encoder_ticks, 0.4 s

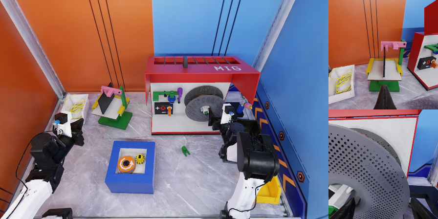R joints -8 110 37 73 -14 0, 475 -333 155, 99 10 -1, 10 -99 -1, 82. L joints 3 52 26 22 18 2, 338 268 257, 96 -26 -8, -26 -97 -1, 0. Camera -127 -58 873, 65 -1 -76, -1 -100 0
1955,3297,2465,2877,1889,2045,82,2081,2639,2338,2299,2249,2067,0

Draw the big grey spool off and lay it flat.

1959,3312,2489,2870,1892,2041,82,2081,2639,2338,2299,2249,2067,0
